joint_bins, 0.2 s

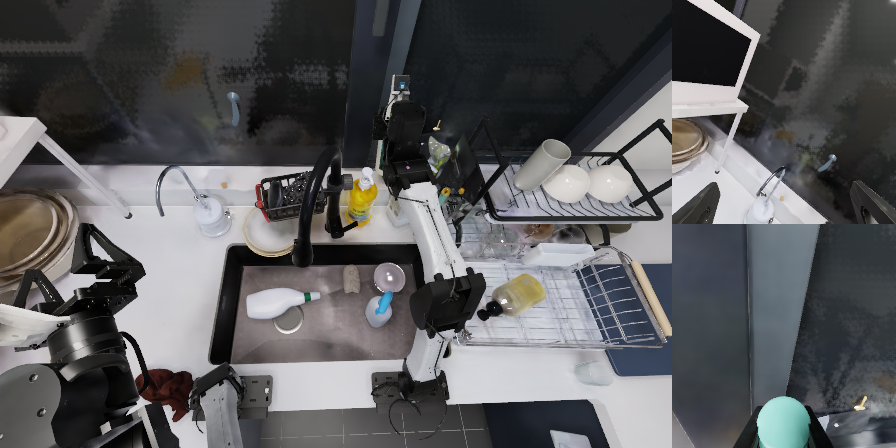R joints 10 113 117 -12 17 -3, 596 -178 609, 98 -13 -13, -12 -99 9, 28. L joints 32 41 92 -45 1 -26, 146 315 743, 85 51 10, 42 -80 43, 95. Camera -3 4 1079, 50 -5 -87, -3 -100 4

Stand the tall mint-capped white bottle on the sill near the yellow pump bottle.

129 135 117 144 131 140 0 128 128 128 128 128 128 255
